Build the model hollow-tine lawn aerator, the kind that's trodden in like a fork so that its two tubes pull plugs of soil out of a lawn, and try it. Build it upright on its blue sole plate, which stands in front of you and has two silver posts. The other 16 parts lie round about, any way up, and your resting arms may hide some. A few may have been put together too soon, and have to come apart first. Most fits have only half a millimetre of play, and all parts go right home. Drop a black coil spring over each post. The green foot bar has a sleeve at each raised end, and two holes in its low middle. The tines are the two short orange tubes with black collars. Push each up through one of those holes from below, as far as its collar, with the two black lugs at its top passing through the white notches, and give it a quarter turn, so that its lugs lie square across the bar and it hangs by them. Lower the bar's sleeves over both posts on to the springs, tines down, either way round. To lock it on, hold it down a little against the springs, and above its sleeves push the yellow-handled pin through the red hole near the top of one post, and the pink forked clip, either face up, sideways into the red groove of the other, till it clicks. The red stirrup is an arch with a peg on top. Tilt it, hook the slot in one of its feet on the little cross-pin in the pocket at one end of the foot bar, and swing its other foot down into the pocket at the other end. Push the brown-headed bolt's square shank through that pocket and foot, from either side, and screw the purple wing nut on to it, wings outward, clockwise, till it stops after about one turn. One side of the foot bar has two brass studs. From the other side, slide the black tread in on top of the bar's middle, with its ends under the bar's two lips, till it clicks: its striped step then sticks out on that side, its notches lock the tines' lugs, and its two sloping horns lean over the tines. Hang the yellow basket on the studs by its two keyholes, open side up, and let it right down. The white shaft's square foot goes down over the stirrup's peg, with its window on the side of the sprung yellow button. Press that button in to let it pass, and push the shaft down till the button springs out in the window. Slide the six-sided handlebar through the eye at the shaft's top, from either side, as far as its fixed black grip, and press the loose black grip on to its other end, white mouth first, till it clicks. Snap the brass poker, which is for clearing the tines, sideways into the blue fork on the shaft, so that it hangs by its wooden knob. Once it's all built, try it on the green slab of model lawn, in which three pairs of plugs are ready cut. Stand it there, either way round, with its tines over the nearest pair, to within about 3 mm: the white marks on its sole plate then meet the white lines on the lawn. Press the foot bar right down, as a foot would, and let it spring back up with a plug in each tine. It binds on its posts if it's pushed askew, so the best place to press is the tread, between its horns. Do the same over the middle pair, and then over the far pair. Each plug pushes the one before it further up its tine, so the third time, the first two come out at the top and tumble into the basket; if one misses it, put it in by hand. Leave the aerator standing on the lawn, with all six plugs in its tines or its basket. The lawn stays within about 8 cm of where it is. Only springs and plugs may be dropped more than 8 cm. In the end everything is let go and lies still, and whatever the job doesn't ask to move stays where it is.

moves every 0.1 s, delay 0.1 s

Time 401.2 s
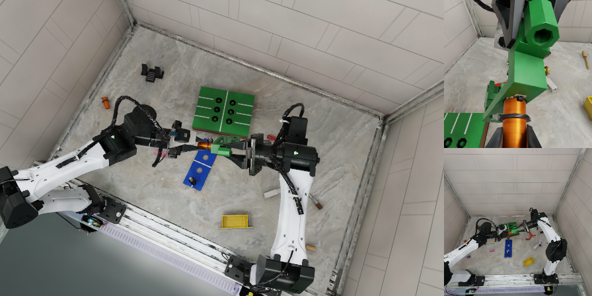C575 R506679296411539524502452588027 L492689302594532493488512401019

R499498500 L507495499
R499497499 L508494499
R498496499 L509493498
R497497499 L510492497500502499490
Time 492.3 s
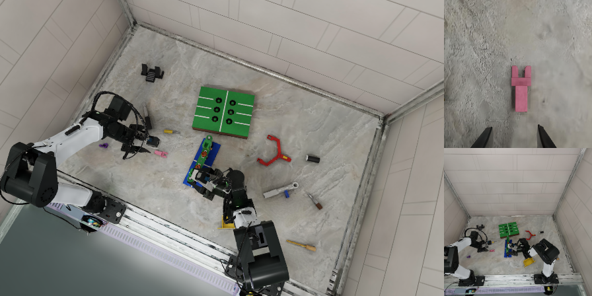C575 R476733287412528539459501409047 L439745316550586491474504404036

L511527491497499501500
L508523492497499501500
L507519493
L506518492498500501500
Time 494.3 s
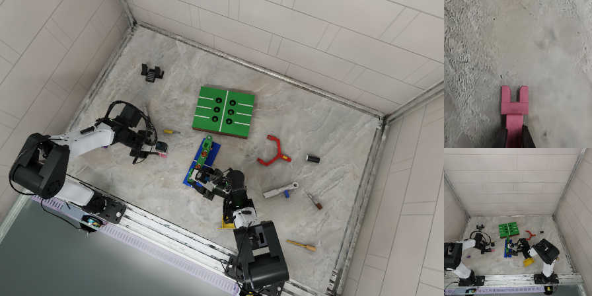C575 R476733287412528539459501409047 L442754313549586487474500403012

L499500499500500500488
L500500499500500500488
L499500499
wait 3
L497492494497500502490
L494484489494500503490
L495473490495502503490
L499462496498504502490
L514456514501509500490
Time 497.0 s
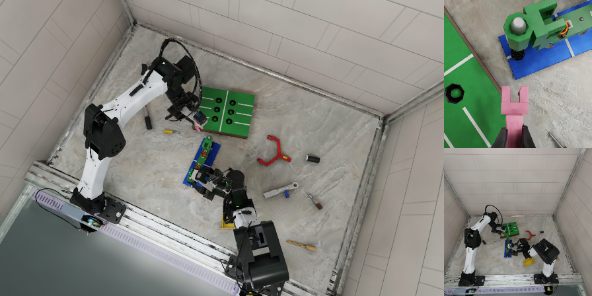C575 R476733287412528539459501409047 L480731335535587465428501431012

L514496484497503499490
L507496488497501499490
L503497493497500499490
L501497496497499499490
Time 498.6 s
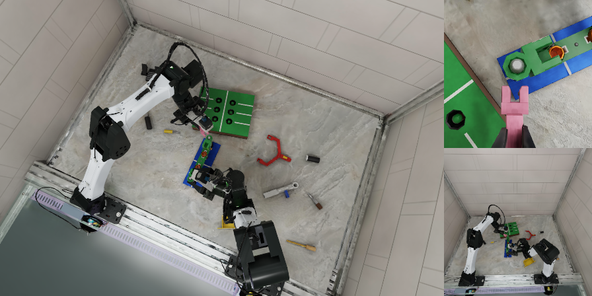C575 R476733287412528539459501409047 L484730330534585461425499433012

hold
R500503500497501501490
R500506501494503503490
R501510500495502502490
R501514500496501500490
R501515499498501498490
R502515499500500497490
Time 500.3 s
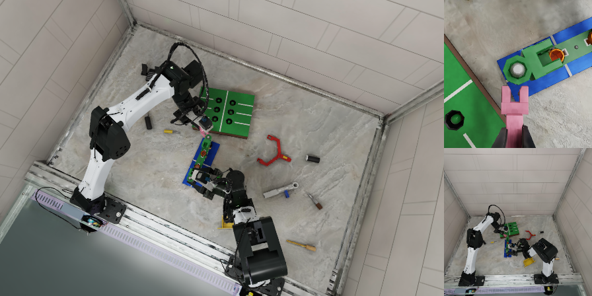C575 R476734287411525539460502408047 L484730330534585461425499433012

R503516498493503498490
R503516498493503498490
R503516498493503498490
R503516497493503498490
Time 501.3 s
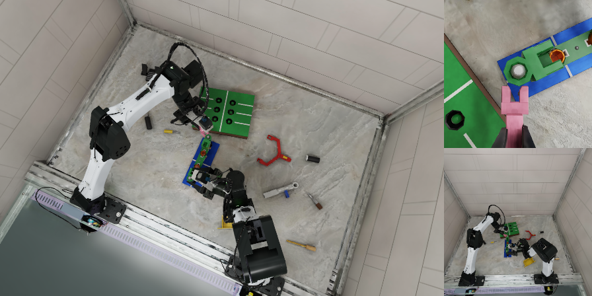C575 R476734287411525539460503408047 L484730330534585461425499433012

R501514499495501497490
R501514499498500496490
R501514499500499494490
R501514498498500495490
R501515498496501496490
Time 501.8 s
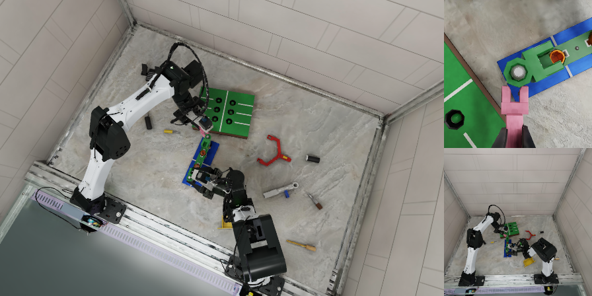C575 R476734288411524539461503408047 L484730330534586461425499433012

R501514498495502497490 L501498500
R502514498493502498490 L501498499
R501514497494502498490 L501498499
R501514497494501497490 L501499499
R502514498494502497490 L501499500
R502515498494502497490
R502514498494502497490
R501514498494502497490 L501499500
R501514498494502497490 L501499500
R501514497494502497490
R501514497494501497490 L501499500
R501514497494501498490 L501499499
R501514497494501497490
R501514498494502497490
R502514498494502497490
R502516497489503499490
R501518497485504500490
R502519497486503499490
R502519497487503499490
R502519497489502497490
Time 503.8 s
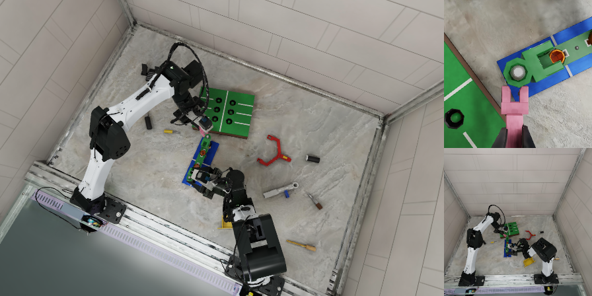C575 R476734288411524538461503408047 L484730330534586461425499433012

R502519497492502496490
R502519497495501495490
R502519497498500494490
R502519497497500494490
R502519497497500494490
R502519496495501495490
R502519496492502497490
R502519496489502498490
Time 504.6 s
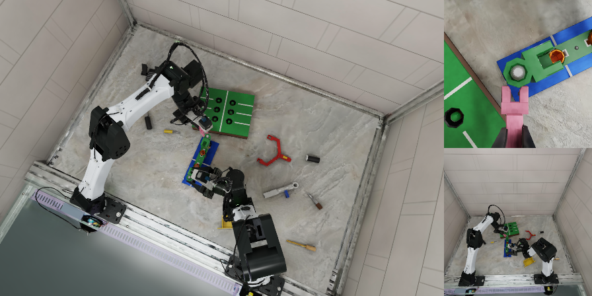C575 R476734288411524538461503408047 L484730330534586461426499433012

R502519496486503499490
R502519496485504499490
R502519497484504500490
R502519497487503499490
R502519496490502497490
R503519496493502496490
R503519497496501495490
R502519496498500494490
R502519496499499493490
R502517497497500495490
R502516497495501496490
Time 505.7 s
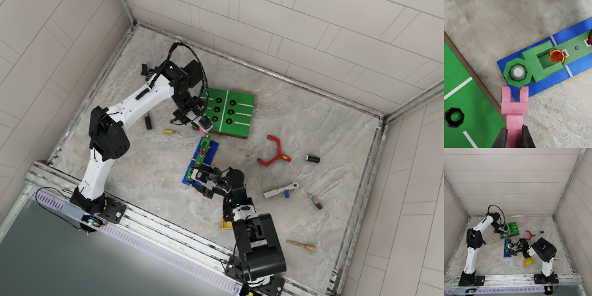C575 R476734288411524538461503408047 L484730331534586461426499433012

R502515498494502497490
R502514498493502498490
R502514498493502498490
R502514498494502497490
R502514498494502497490
R502514498494502497490
R502514498494502497490
R502514498494502497490
R502514498494502497490
R502514498494502497490
R501514498494501497490
R501514498494501497490
R502514498494502497490
R502514498494502497490
R502514498494502497490
R503519496489503498490
R503523495485504498490
R504527494482505498490
R505530492479506498490
R505533491476506498490
R506537489473507498490
R506538489475506497490
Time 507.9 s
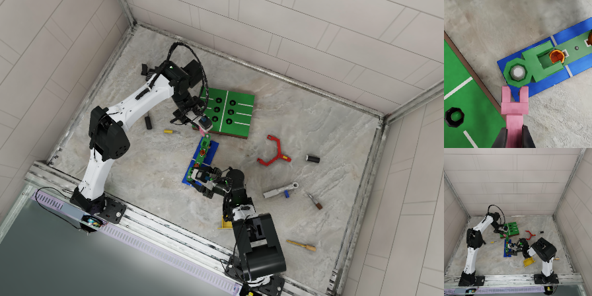C575 R476734288411524538461503408047 L484730331534586461426499433012

R507540488477505495490
R507539488480504494490
R507539488483503493490
R507538488486502492490
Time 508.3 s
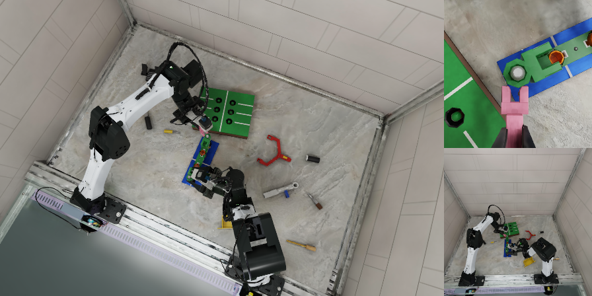C575 R476735288411525538461501408047 L484730330535585461426499433012

R506532489490501492490 L498501501
R506529488492501492490 L495503504502500503490
R506529488493500491490 L495503503502500503490
R506529488489501493490 L495502503502500503490
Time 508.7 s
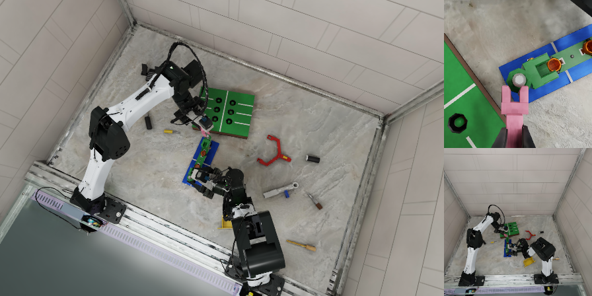C575 R476736288411527538461502408047 L485729330536584460426500433012

R506529488486502494490 L496502503502500503490
R506529488483504496490 L496502503
R506529488480505497490 L496502503
R506529489478506498490 L496502503
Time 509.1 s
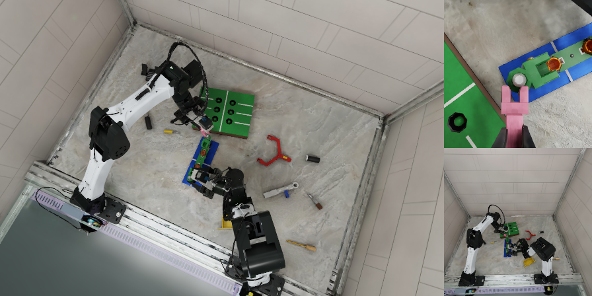C575 R476736288411527538462503408047 L485729330536585460426500433012

R506529489475507499490 L497502502
R506529488476506499490 L497502501
R506530488477506498490 L497502500
R506530488480505497490 L498502499
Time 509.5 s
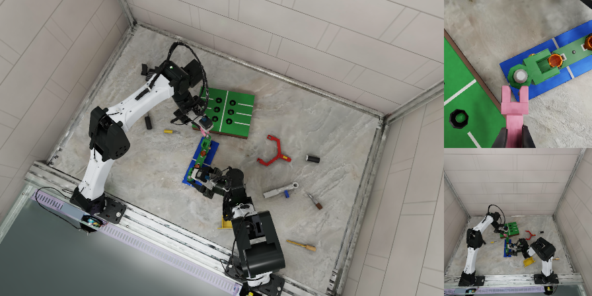C575 R476736288411526538461501408047 L485729331535586462425501433012

R506530488483504496490 L498502499
R506530488486503494490 L499501499
R506530488488502493490
R506530488491501492490
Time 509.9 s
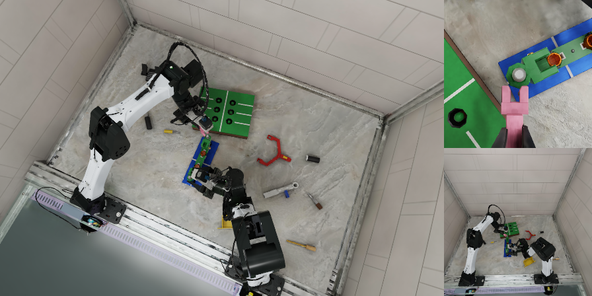C575 R476736288411526538461502408047 L484730330534586462425500433012

R506529488493500491490
R506527489492501493490
R505525490492501494490
R505520491492501495490
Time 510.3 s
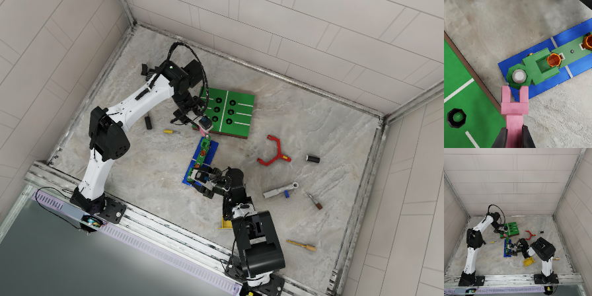C575 R476736288411527537462503408047 L484730330534586462425500433012

R504516493492502497490
R503512495493502498490
R503509497493502499490
R502506498494502500490
R501503499494502500490
R501503499494502500490
R502504499494502500490
R502504499494502500490
R502504499494502500490
R502504499494502500490
R502504499494502500490
R502504499495502500490
R502504499495502499490
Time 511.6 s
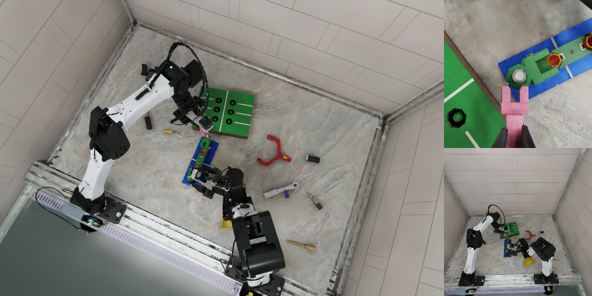C575 R476736288411527537462502408047 L484730330534586462425500433012

R502504499496502499490
R502504499496502499490
R501505499497501499490
R501505498497501499490
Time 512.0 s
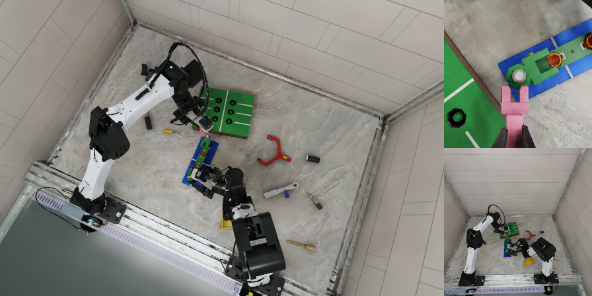C575 R476736288411527537462501408047 L484730330534586462425500433012

R501505498
R501505498 L498501500499497500490
R501505498 L495500499499493500490
R501505499 L497500497499494500490
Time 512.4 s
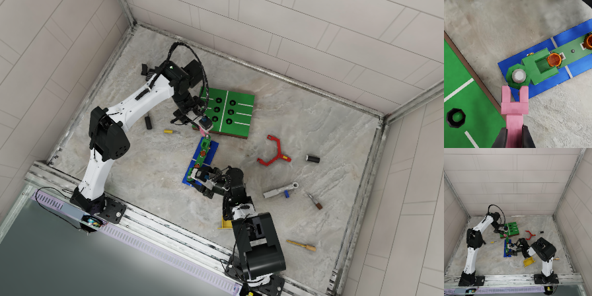C575 R476736288411527537462500408047 L484730330534586461426498433012

R501504499 L501495497501497498490
R501504499 L504495500503499498490
R501504499 L504495501503500498490
R501504499 L505495500503501498490
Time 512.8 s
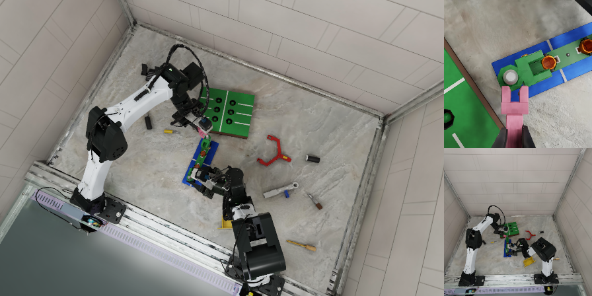C575 R476736288411527537461500408047 L483731329534585460429496430012

R501504499 L507495499503501498490
R501504499 L506495499503501498490
R501504499 L506495500503501497490
R501504499 L505495501504501497490
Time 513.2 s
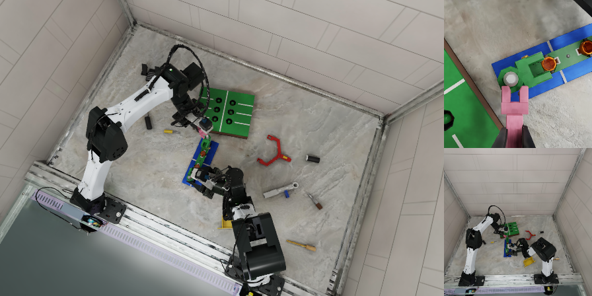C575 R476736288411527537461500408047 L483731328534585460429496430012

R501504499 L505495501504501497490
R501504499 L505495501503501498490
R501504499 L504495500503501498490
R501504499 L503495500503501498490
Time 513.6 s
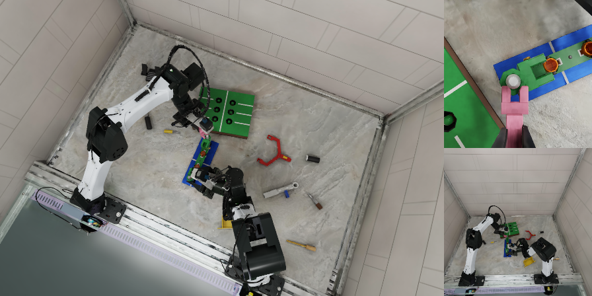C575 R476736288411527537461500408047 L484731328534585461429497430012

R501504499 L502495500
R501504499 L500496501
R501504499 L500497501
R501504499
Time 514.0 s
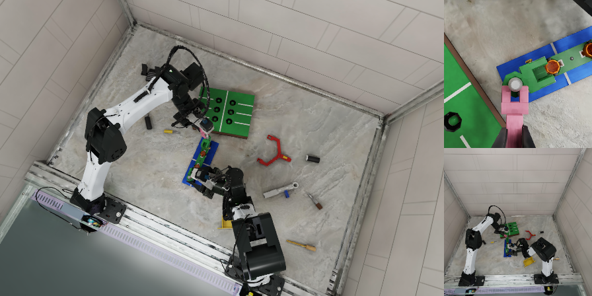C575 R476736288411527537461500408047 L485730328536586463428499430012

R501504499
R501504499
R501504499 L500501500
R501504499 L501501499
R501504499 L502501498
R501504499 L503501498
R501504499 L504500496
R501504499 L505500495
R501504499 L504500496
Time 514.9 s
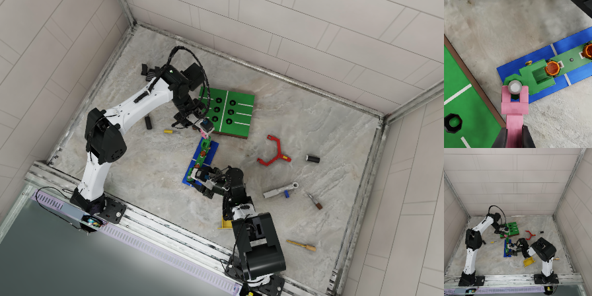C575 R476736288411527537461500408047 L485730328535586463428500431012

R501504499 L503500498
R501504499 L502500499
R501504499
R501504499
R501504499
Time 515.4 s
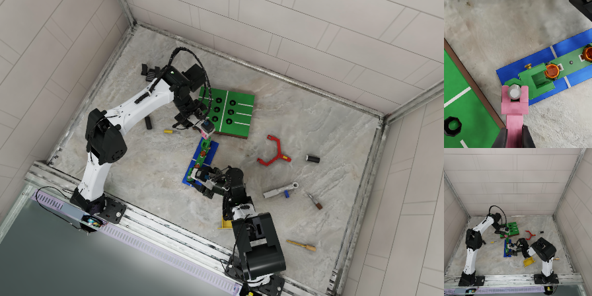C575 R476736288411527537461500408047 L485730327535586463428499431012

R501504499
R501504499
R501504499
R501504499
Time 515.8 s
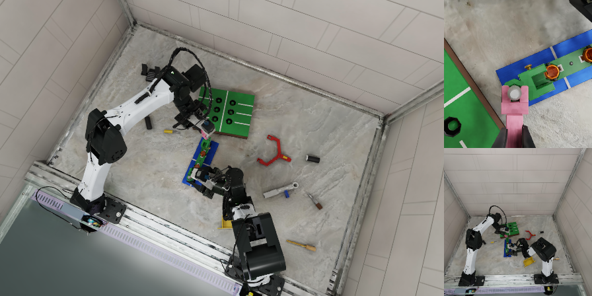C575 R476736288411527537461500408047 L486730327535586463428499431012

R501504499
R501504499
R501504499
R500503500499501500490 L502499498499501499490
R500502500500501500490 L503498496
R500502501 L504498494498501499490
R500501501 L505497493497502498490
L505498493497502499490
L505497493497502499490
L505497493497502499490
L505497493497502499490
R500502500 L505497493497502499490
R501504499499500500490 L505497493497502499490
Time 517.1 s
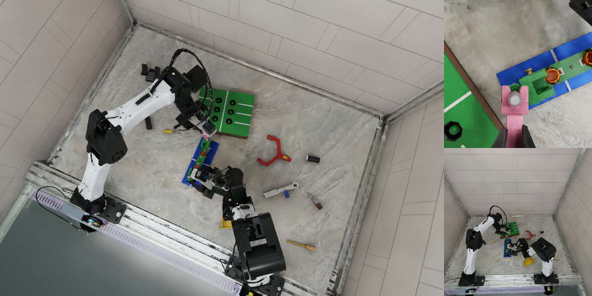C575 R476736288411528537461500408047 L487730326535586463427500431012

R501504499 L501499498498500499490
R500503499 L497500503499499500490
R500503499 L497500503
R500503499 L497501503
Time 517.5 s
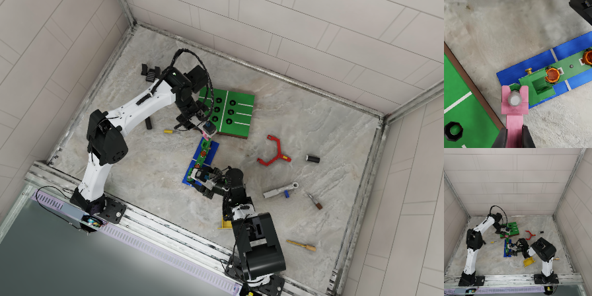C575 R476736288412528538461500408047 L487729326534586463427500432012

R500503499 L497500503
R500503499 L497500503
R500503499 L497500503
R500503499 L497500503
R500503499 L498500502
R500503499
R500503499
R500503499
R500503499
R500503499
R500503499
R500503499 L499500500499499500527
R500503499 L499500500499499500527
R500503499 L499501501500500501521
R500503499 L496505503502500503500
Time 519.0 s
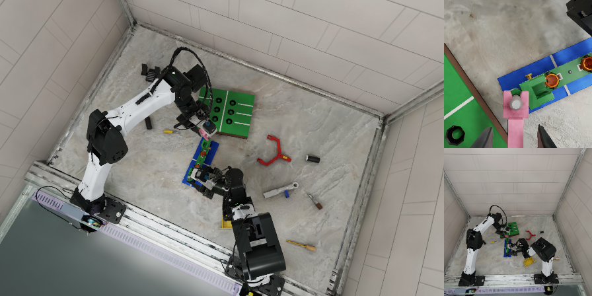C575 R476736288412528538461500408047 L488728325537584460427500431037

R500503499 L495506503502500504500
R500503499 L495508503502500504500
R500503498 L495508503502500504500
R500503498 L496507503502500503500
